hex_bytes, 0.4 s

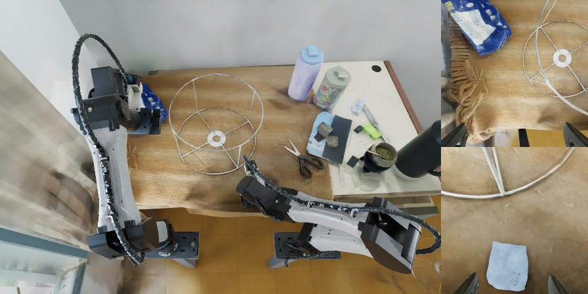R 94 873 310, -17 80 58, 96 -1 30, 67. L -231 604 406, 2 87 49, 100 0 -3, 93. Camera 914, -2 88 48, 100 2 0

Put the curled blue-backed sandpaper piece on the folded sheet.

8167DF8147D680183244F800800800800800800000
